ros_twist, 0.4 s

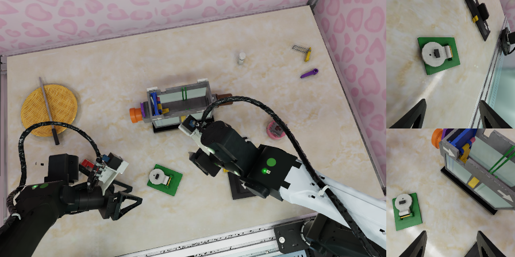R 286 -44 135, 47 40 -79, 65 -76 0, 61. L 201 158 71, -10 -78 -62, -58 -46 67, 65. Camera 156 3 767, 27 -6 -96, -21 -98 0

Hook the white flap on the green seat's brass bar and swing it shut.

right_twist: {linear: {x: 0.000, y: 0.002, z: 0.001}, angular: {x: 0.00, y: 0.00, z: 0.00}}
right_gripper: {position: 0.061}
left_twist: {linear: {x: 0.032, y: -0.014, z: -0.018}, angular: {x: -0.18, y: -0.51, z: -0.40}}
left_gripper: {position: 0.064}
